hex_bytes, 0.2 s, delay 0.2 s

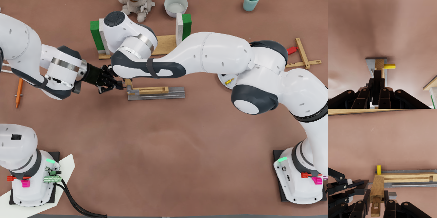R -161 1093 637, 0 100 0, 100 -1 4, 27. L -210 1149 634, 70 71 2, -3 0 100, 14. Camera 1232, -1 91 41, 100 1 0

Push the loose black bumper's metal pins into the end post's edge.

800800800800800800FFD8037FE7FE800800800FFF
